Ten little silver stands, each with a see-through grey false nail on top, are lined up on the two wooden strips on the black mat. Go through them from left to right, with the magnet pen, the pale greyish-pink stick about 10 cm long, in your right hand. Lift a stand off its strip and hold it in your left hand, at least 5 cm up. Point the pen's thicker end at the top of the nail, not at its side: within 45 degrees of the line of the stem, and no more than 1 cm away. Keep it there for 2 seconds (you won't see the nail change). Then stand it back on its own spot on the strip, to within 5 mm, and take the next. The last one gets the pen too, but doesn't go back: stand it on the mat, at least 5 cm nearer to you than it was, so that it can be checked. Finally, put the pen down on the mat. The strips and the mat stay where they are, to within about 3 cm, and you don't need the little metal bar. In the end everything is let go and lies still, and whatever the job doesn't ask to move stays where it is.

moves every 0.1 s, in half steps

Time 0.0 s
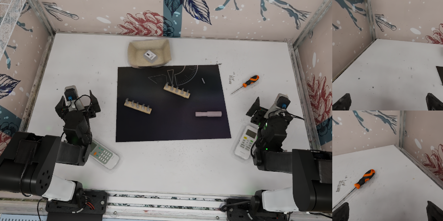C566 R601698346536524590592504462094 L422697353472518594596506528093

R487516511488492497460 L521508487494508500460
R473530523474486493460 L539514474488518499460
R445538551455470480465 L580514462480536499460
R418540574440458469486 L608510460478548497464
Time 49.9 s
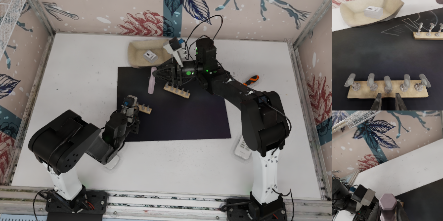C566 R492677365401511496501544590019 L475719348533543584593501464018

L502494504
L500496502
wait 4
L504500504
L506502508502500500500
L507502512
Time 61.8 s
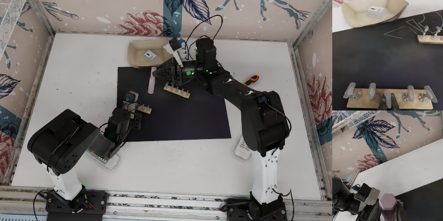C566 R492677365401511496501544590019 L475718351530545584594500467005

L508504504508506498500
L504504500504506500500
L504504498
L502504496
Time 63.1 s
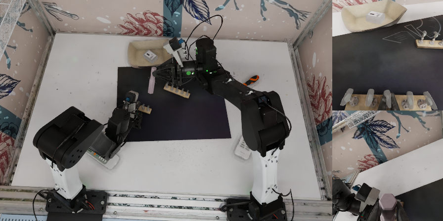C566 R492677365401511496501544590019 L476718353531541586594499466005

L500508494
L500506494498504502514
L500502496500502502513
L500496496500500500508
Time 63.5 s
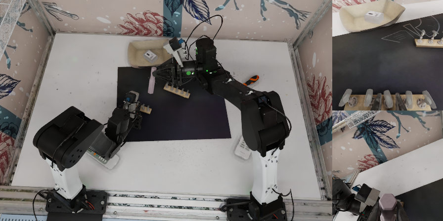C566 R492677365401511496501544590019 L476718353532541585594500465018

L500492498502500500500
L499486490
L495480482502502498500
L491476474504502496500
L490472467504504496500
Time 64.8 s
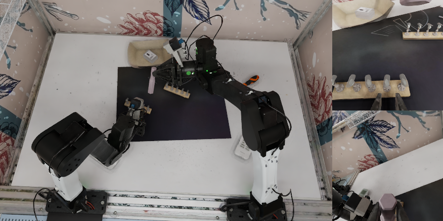C566 R492677365401511496501544590019 L480719346534544583592502462018

L502496508
L500494506
L500496504
hold
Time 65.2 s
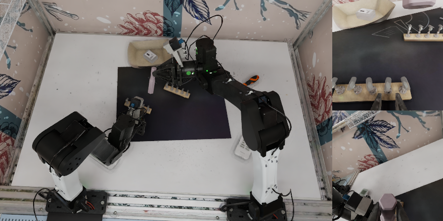C566 R492677365401511496501544590019 L480718347534543584593501462018

hold
hold
hold
L502502506500496498500
L503504510
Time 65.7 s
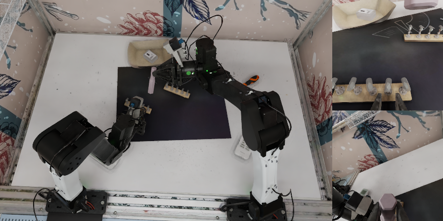C566 R492677365401511496501544590019 L481718347534543584593500463018

L505504514
L505502516
L505498516
L503498514
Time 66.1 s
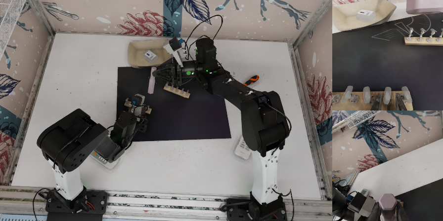C566 R492677365401511496501544590019 L482718350533542585593500463018

L502502506
L498506500
L496508498
L496508498
L498508498
L498508496
L498506498
L498506498
L498506496
L498506496
L498506496
L498506496
L498506496
L498508494498498504500
L496512494498498506500
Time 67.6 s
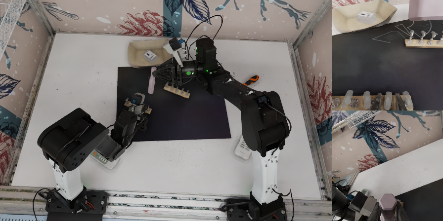C566 R492677365401511496501544590019 L482718351533541585593500464018

L494512494498498506500
L494512494496498504500
L494508496
L496504498498498502500
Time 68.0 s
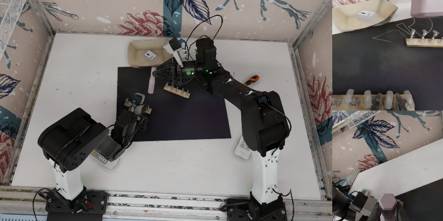C566 R492677365401511496501544590019 L482718351532542585593500464018

L496502498
hold
hold
L498502496
L498502496
hold
hold
L496502498
L496502498
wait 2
L498500498500500500488
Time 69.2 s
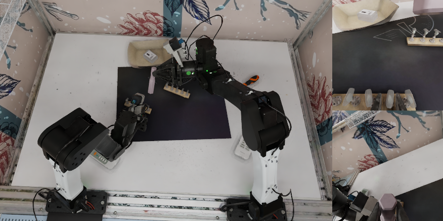C566 R492677365401511496501544590019 L481719351532542585594500465014

L498500498500500500488
L498500498500500500495
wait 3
L500500498500500500507
hold
L500472498502500498500
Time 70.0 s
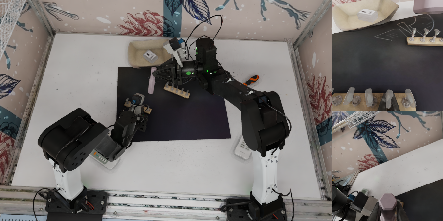C566 R492677365401511496501544590019 L481719351532542585594500465005

L500444498504500498500
L510408495502500500500
L520384495500500504500
L534436502491502512500
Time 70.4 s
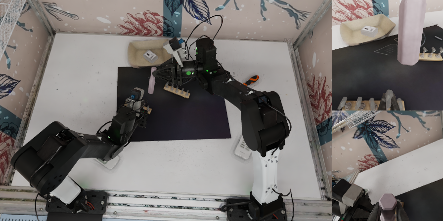C566 R492677365401511496501544590019 L483703350533538586593500464005

L541500512483500517500
L531534522483500513500
L523524527492500504500
L515492529
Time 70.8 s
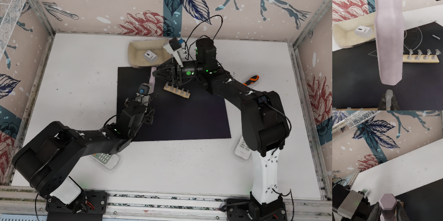C566 R492677365401511496501544590019 L488705353532544584593502464005

L519474529506502492500
L515476523504502492500
L513486517504502494500
L509494513502502496500
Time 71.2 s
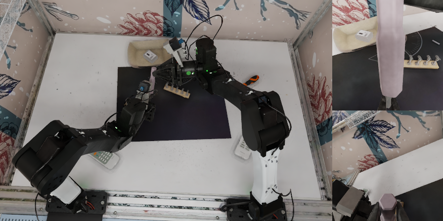C566 R492677365401511496501544590019 L489703354532543585593502464005

L507496510500500498500
L507494510
L507492510
L509492511
L509492511
L509492511
L509492511
L509492511
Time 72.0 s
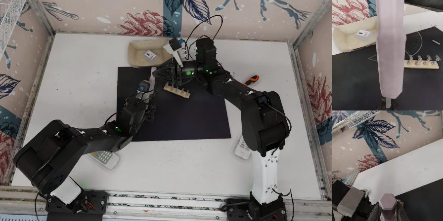C566 R492677365401511496501544590019 L489703355532543585594501465005

L508494508
L504500504
hold
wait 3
L502504502
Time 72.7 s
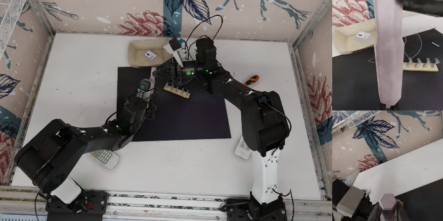C566 R492677365401511496501544590019 L489702355532542585593501465005

L502506502500502500500
L502504502
hold
L502494500
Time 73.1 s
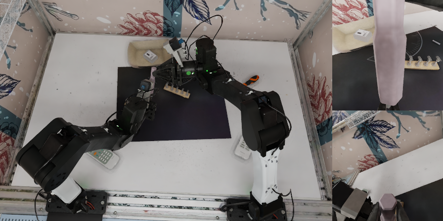C566 R492677365401511496501544590019 L489704356532544584593501464005

L502492500
L502492500
L502492500
L502492500
L502492500
L502492500
L502492500
L502492500
L502492500
L502492500
L502494500
L502494500
L500494498
L500496498
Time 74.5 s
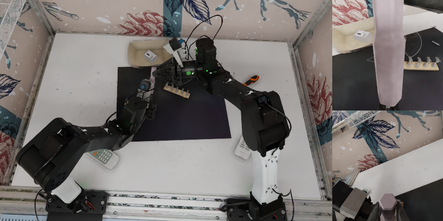C566 R492677365401511496501544590019 L490703356532543584593501464005

L500496498
L500496498
L500496498
L500496498
L500496498
L500496498
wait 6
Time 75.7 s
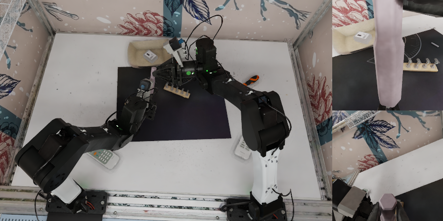C566 R492677365401511496501544590019 L490702356533542585593500464005

hold
L498504498
hold
hold
hold
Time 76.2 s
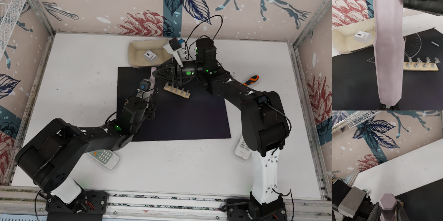C566 R492677365401511496501544590019 L490703356532542585593500464005

hold
hold
hold
hold
